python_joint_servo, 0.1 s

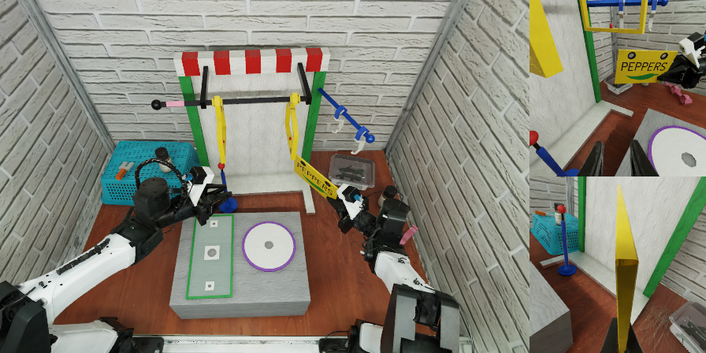R joints -13 74 29 30 -53 -24, 357 -251 210, 75 64 -16, 66 -72 21, 4. L joints -27 74 46 17 29 6, 327 46 282, 54 -82 -16, -84 -55 -1, 23. Camera -115 -57 903, 62 0 -78, 0 -100 1
right.servo_j([-0.234, 1.285, 0.509, 0.523, -0.918, -0.424])
right.gripper.move(0.004)
left.servo_j([-0.467, 1.292, 0.802, 0.301, 0.512, 0.106])
left.gripper.move(0.023)

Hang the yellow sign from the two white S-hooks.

right.servo_j([-0.213, 1.230, 0.614, 0.363, -0.830, -0.182])
right.gripper.move(0.000)
left.servo_j([-0.472, 1.275, 0.779, 0.295, 0.528, 0.101])
